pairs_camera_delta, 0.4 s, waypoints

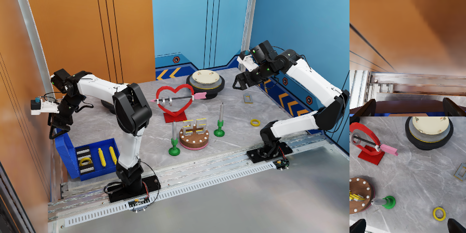R 294 -143 1274, -40 23 89, 83 -33 45, 94. L -459 49 1104, -62 73 28, -36 -58 73, 80. Camera 920, 0 -80 -60

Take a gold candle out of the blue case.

R: position x=+0 y=+0 z=+0 | L: position x=+19 y=-25 z=-9 rotation rx=+0.5 ry=-0.3 rz=+1.5 grip=-1
